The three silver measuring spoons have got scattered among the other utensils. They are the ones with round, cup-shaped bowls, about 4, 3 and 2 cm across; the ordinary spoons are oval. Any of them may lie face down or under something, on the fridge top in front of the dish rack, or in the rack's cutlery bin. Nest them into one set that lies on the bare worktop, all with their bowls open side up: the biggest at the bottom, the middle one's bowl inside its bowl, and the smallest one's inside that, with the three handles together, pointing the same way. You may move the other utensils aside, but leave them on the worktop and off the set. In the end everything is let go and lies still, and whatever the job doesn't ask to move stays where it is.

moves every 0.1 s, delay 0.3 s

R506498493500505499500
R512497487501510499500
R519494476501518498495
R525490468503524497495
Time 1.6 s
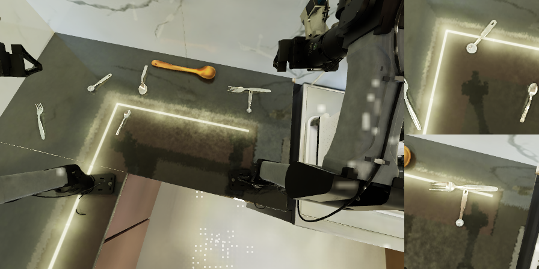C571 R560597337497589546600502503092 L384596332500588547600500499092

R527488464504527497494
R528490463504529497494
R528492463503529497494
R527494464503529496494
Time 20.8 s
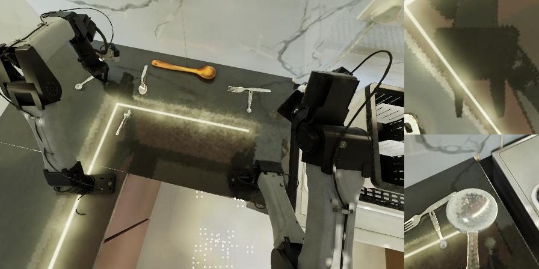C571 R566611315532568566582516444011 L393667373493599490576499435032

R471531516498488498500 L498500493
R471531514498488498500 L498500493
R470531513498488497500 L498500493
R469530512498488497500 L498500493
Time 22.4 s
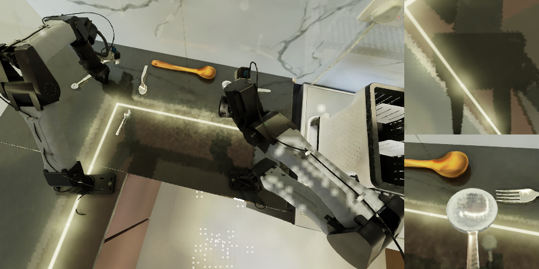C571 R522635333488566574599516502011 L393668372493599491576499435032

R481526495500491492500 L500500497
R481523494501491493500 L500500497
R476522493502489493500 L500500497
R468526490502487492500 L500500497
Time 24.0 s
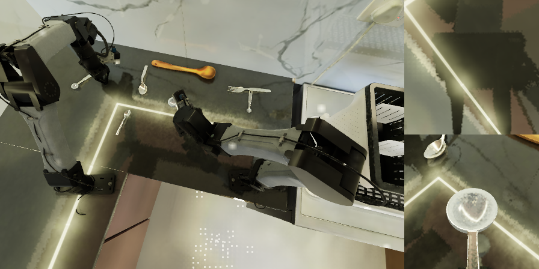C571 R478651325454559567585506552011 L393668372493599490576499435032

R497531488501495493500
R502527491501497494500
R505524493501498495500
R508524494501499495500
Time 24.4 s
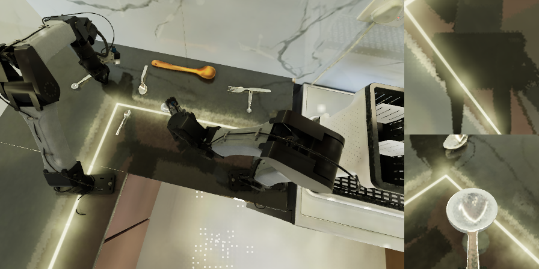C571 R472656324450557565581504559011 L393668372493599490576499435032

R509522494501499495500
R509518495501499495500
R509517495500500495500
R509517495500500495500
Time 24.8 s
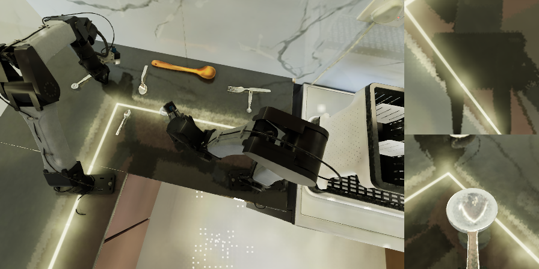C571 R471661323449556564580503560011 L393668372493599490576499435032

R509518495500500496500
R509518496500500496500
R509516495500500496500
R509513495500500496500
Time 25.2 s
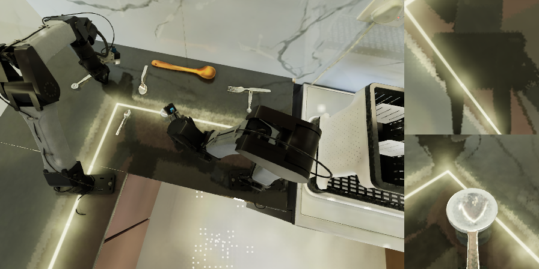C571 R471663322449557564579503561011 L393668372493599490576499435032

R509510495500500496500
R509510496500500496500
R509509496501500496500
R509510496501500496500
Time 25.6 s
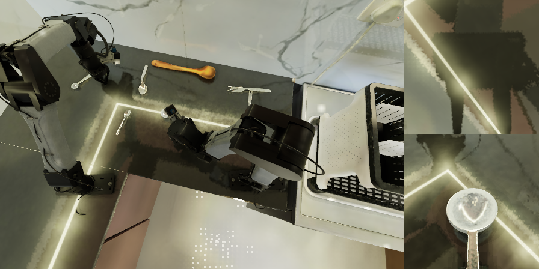C571 R471665322449557564579503561011 L393668372493599490576499435032

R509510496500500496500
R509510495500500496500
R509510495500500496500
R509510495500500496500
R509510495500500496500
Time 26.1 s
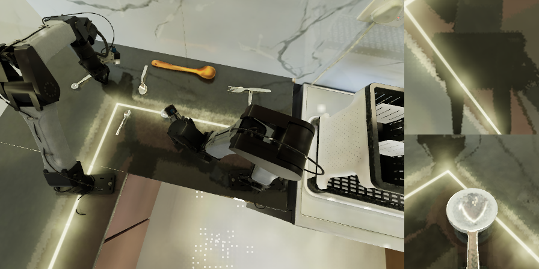C571 R471665322448557564579503561011 L393668372493599490576499435032

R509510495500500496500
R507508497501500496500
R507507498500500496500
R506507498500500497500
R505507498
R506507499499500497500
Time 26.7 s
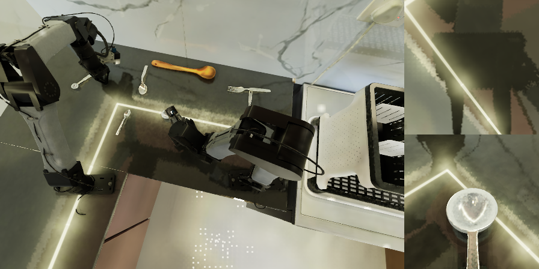C571 R471666322449557565579502561011 L393668372493599490576499435032

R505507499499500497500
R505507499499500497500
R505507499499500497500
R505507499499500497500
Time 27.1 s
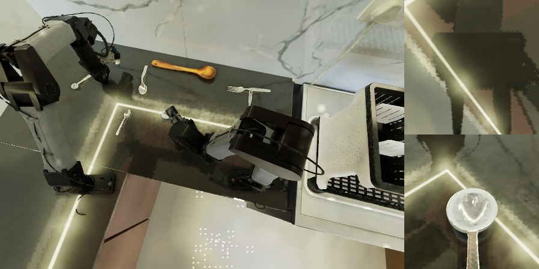C571 R472666322449556565579501561011 L393668372493599490576499435032

R505507499499500497500
R505507499499500497500
R505506499
R505506499
R504506499
R504505499
R504506499
R504505499
R504506499
R504505499
R504505499
R504505499
R504505499
R504505499
R504505499
R504505499
R504505499
R504505499
R504505499
R503504499
R503505499
R503504499
R503504499
R503504499
R503504499
R503504499
R503504499
R503504499
R503504499
R503504499
R503504499499500499517
R502504499500500499517
R499501499500500500510
R497502496
R497502497
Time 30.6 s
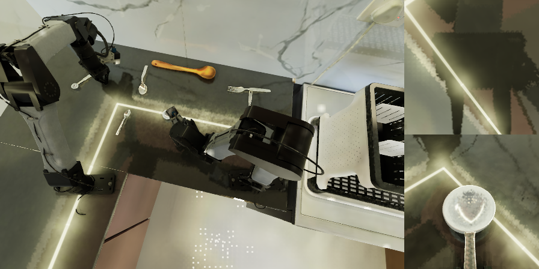C571 R473667322451557566580499560022 L393668371493599490576499435032

R496501497
R496489497 L499486500
R497476498 L498472500
R503470508497502500500 L485465508503501500500
R504465520497505502500 L473461519508501500500
R503460529498507505500 L463463520508502500500
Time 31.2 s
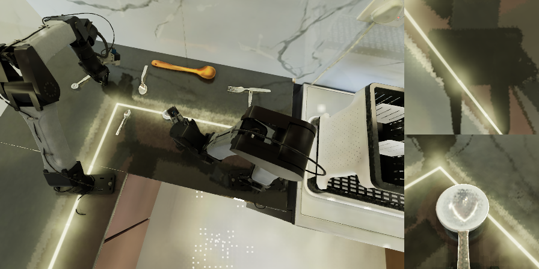C571 R475666322454559566580497559027 L393668368493599485576496435032

R506461536498510507500 L463466516507503500505
R506461540498511508500 L467471515506504500505
R506461543499512508500 L471477512505504500500
R495461534502507511500 L480488512504504500500
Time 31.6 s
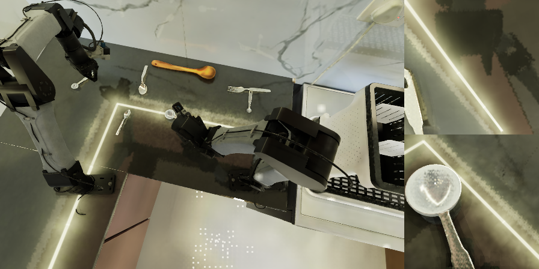C571 R484666324466571562583492555027 L385658369494599485577495437033

R497461534502507511500 L485497510503503501500
R503463535499508508500 L488503509503503501500
R507462539499510508500 L489503509503503500500
R508460541498510508505 L490502508502502500500
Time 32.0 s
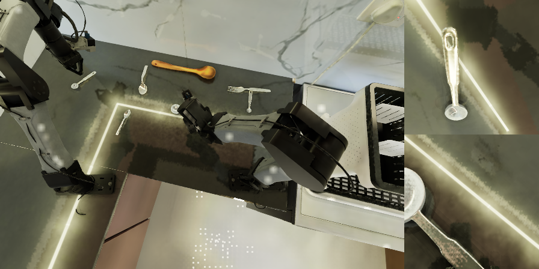C571 R493666331478578559589491545027 L377650370494599488577497436037

R512464539495509507505 L493502508
R507466537497507507500 L495502510503502500500
R508470534496507507500 L496501510503502500500
R514473530494507506500 L496500510503501501500
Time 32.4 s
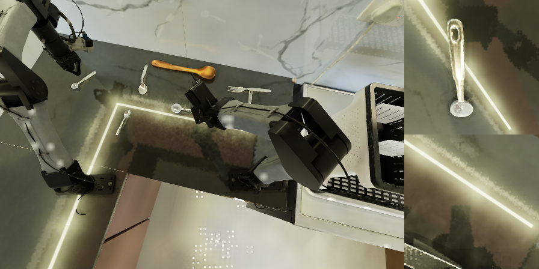C571 R503664337490586551594491534031 L374650370493599487576497435037

R510473529497506506500 L496500510504501501500
R512473529497507507500 L496500510504501501500
R517474527496508506500 L497500509503501500500
R516475527498508506500 L497500508503501500500
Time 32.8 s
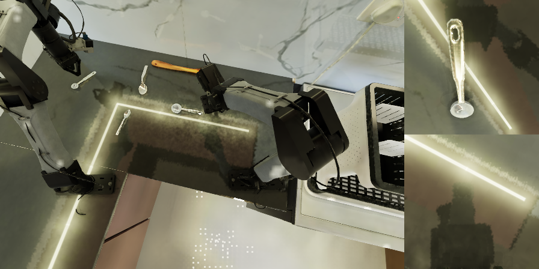C571 R514662342498593537597492524032 L374651370493599487575497434037

R517473528500508506500 L497500509503501500500
R520471527499509506500 L496500509503501501500
R524470528500510506500 L496500510503501501500
R525468530502510506505 L496500510504501501500
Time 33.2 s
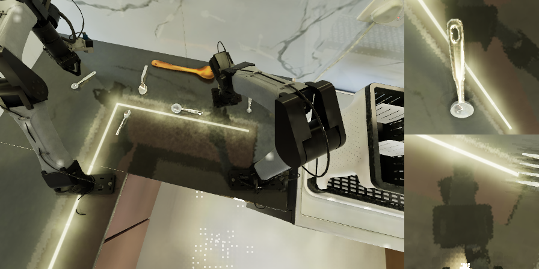C571 R524661343503597522599493514032 L374651370493599487575497434037

R527466530503510506505 L497500510504501500500
R528465530504510506500 L497500509503501500500
R520469529507507506500 L497500508503501500500
R517471527508506505500 L496500509503501501500
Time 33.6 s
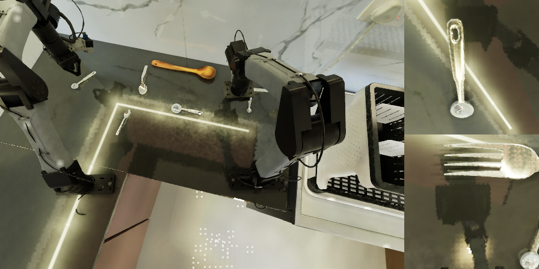C571 R535658344506599509600494502035 L374651370493599487575497434037

R515473525507505504500 L496500509503501501500
R516474525508505504500 L496500509503501500500
R514475526509505504500 L497500510504501500500
R512477524509504503500 L496500510504501500500
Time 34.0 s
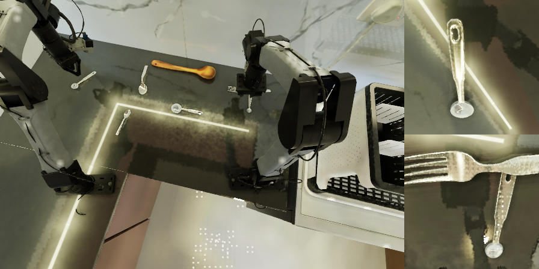C571 R545653345505600504600496492036 L374651370493599487575497434037

R507478524509502503500 L496500509503501501500
R504483522509501503500 L496500508503501501500
R502487522510501503500 L496500509503501500500
R502490522510501502500 L497500509503501500500
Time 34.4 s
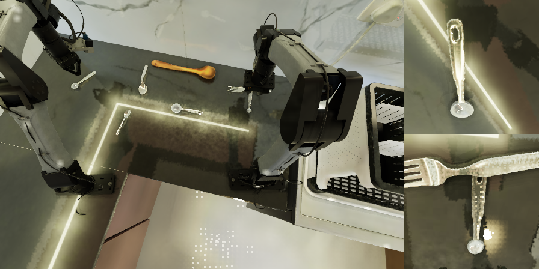C571 R550651346504600501599496486036 L374651370493599487575497434037

R502492520509501502500 L497500509503501500500
R502494519509501502500 L496500510503501501500
R502494518509501502500 L496500510504501501500
R501493516508501502500 L496500510504501501500
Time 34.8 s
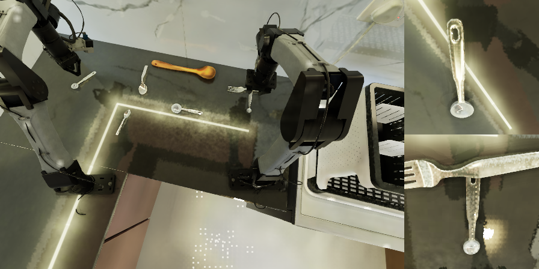C571 R551651347504600501599497486036 L374651370493599487575497434037

R500492514507501502500 L497500509503501500500
R500491515507501502500 L497500509503501500500
R500491515507501502500 L497500509503501500500
R500491515508501502500 L496500510504501501500
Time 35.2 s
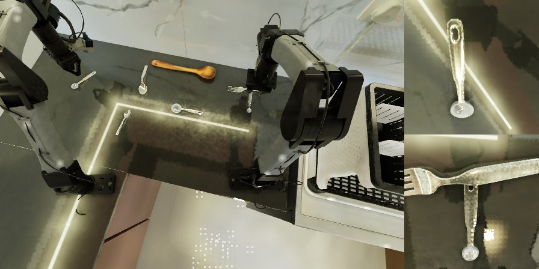C571 R552652348504600502599497485036 L374651370493599487575497434037

R499490515508500502500 L496500510504501501500
R499490515508500502500 L496500508503501500500
R499490515508500502500 L497500508503501500500
R499490515508501502500 L497500509503501500500
R499490515508501502500 L496500508503501500500
R500490511506501502500 L496500509503501501500
R500490511506501502500 L496500509503501501500
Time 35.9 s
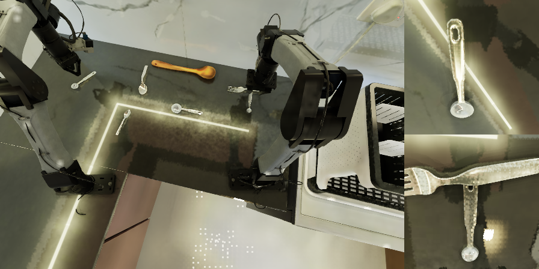C571 R552652348504600502599497485036 L374651370493599487575497434037

R500490511506501501500 L496500509503501501500
R499490511506500501500 L496500510504501500500
R499490511506500501500 L497500510504501500500
R499490511506500501500 L497500508503501500500
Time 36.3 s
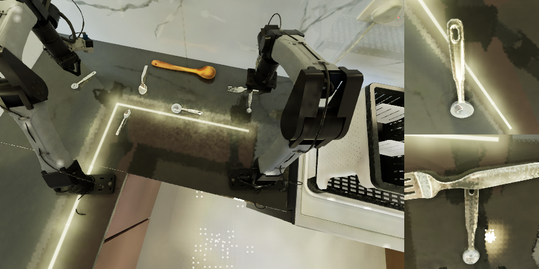C571 R552652349503600503599498485036 L374651370493599487575497434037

R499490512506500501500 L497500508
R500490511506500501500 L497500508
R499490511506500501500 L497500508
R499490511506500501500 L497500508
R500490511506500501500 L497500508
R500490510506500501500 L496500508
R500490510506500501500 L497500508
R500490510506501501500 L497500507
R500490510505501501500 L497500506
R500490509505501501500 L497500506
R500490510505501501500 L497500506
R500490509505501501500 L497500506
R500490510505501501500 L497500506
R500490509505501501500 L497500506
R500490509505501501500 L497500506
R500490510505501501500 L497500506
R500490509505501501500 L497500506
R500490509505501501500 L497500506
R500490510505501501500 L498506507504500499500
R500490509505501501500 L498513509506499497500
R500490509505501501500 L500523506508499493500
R500490510505501501500 L502523503509498490500
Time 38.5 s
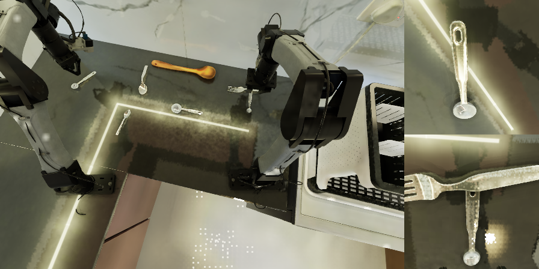C571 R552652349503600504599498485036 L374651371493599489575498434037

R500490510505501501500 L505510500508499490500
R500490510505501501500 L507501502510499491500
R500490510505501501500 L507498505511500491500
R500490510505501501500 L507499504510500491500
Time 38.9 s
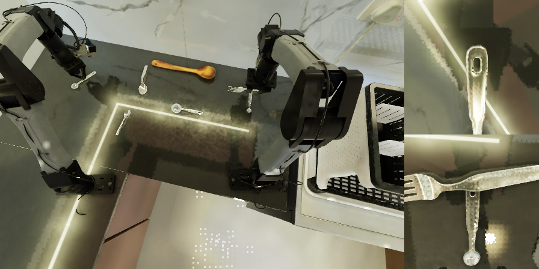C571 R552652349503600504599498485036 L372663373497600494576499436037

R500490509505501501500 L506498502508500492500
R500491508505500500500 L506496502506500494500
R500493506504500500500 L506494503505501496500
R500493505504500500500 L506495504505501497500
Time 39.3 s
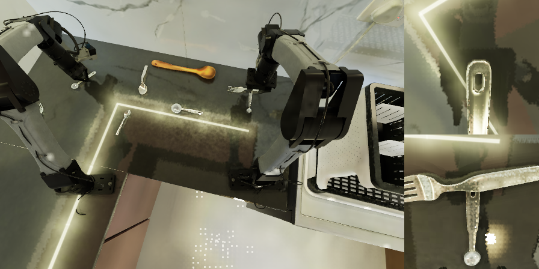C571 R552652349502600505599499485036 L373667374503600502577499437037

R500493505503500500500 L505498503504501497500
R500493504503500500500 L505501502504501497500
R500493504503500500500 L505501502503501496500
R500493504503500500500 L505501501502501496500
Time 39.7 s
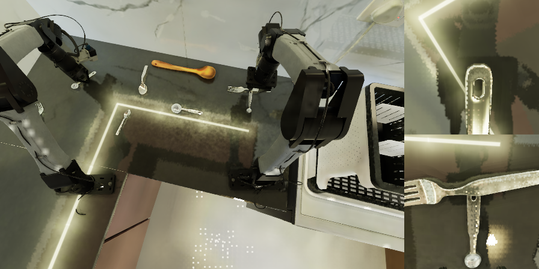C571 R552652350502600506599499485036 L373669374504600504578499437037

R500493504503500500500 L505501501502501496500
R500493504503500500500 L505501501502501497500
R500493504 L505501501502501497500
R500494503 L505501501502501497500
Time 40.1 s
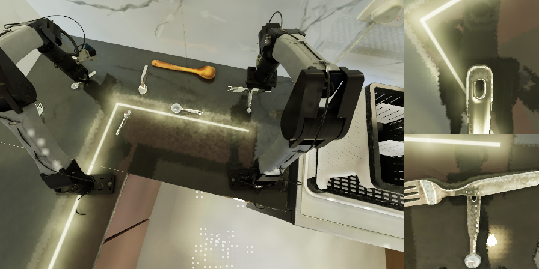C571 R552652350502600506599499485036 L373669374505600505577500437037

R500496502 L505501501502501497500
R500497501 L505501501502501497500
R500497501 L505501501501501497500
R500497501 L505501501501501497500
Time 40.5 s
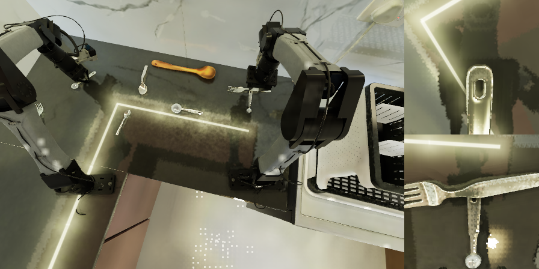C571 R552651351502600507599499485036 L373669374505600506577500437037

R500497501 L505501501502501497500
R500497501 L505501501502501497500
R500497501 L505501501501500497500
R500497501 L505501501501500497500
L505501501501500497500
L505501501501500497500
L505501501501500497500
L505501501501500497500
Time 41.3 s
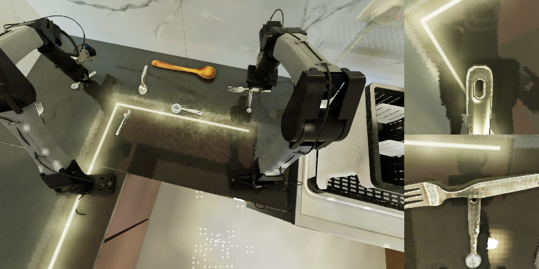C571 R552650351502600508599499485036 L373669374505600506577500437037

L505501501501500497500
L505501501501500497500
L505501501
L504501500
L504501500
L504501500
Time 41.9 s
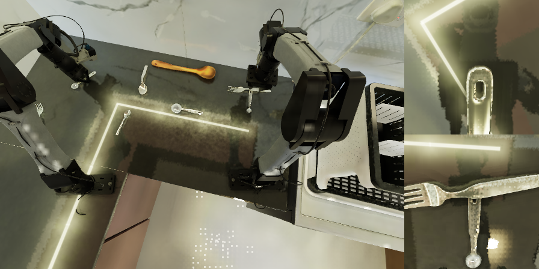C571 R552650351502600508599499485036 L373669374506600506577500437037

L504501500500501498495
L504501500500501498495
L504501499500501499494
L503501499500501499494
L503501498500501499494
L503501497499501499494
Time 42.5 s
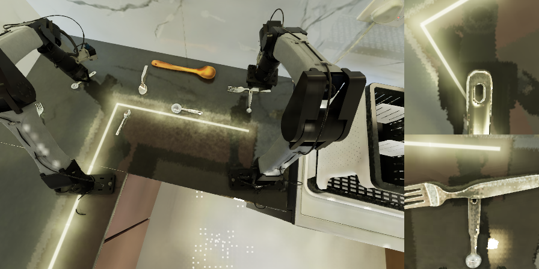C571 R552650351502600508599499485036 L373668375507600507577499437032

L502501497499500500494
L502501497499501500494
L502501497499500500494
L502502496498500500494
